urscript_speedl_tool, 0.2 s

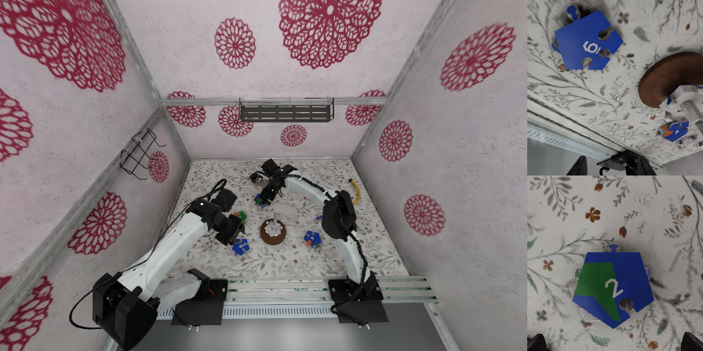R 11 712 455, -33 93 16, 46 1 89, 93. L -94 648 220, 40 92 -4, 50 -19 84, 36. Camera 799, 0 77 64, 100 0 0

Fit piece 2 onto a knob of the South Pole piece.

speedl(in_tool([0.001, -0.001, 0.037, 0.00, 0.00, 0.00]), a=5) # right
rq_move(0) # right
speedl(in_tool([0.000, 0.000, 0.000, 0.00, 0.00, 0.00]), a=5) # left
rq_move(156) # left
